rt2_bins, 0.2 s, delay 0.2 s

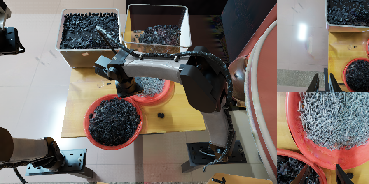R 251 4 66, 21 -18 -96, 13 -97 21, 44. L 277 347 314, 48 -1 -88, 2 -100 2, 20. Camera -121 5 714, 50 -3 -87, -6 -100 0

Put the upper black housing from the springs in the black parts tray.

0 151 103 122 129 97 71 135 128 128 128 128 128 128 199
